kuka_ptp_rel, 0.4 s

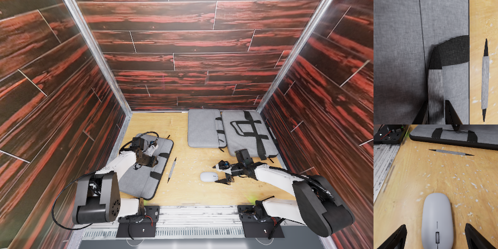R joints 17 78 24 -11 -55 -60, 177 -108 65, -1 85 -52, 100 0 -1, 77. L joints 3 83 41 -36 20 18, 260 263 44, 21 -33 -92, -33 -91 26, 19. Camera -46 59 801, 63 0 -78, -1 -100 -1

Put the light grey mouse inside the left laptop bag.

R: PTP_REL {A1 -1.64, A2 4.81, A3 -1.87, A4 4.63, A5 -0.65, A6 -2.65}
R: GRIP(78.2)
L: PTP_REL {A1 3.34, A2 1.06, A3 7.50, A4 -10.24, A5 4.81, A6 2.99}
L: GRIP(0.0)
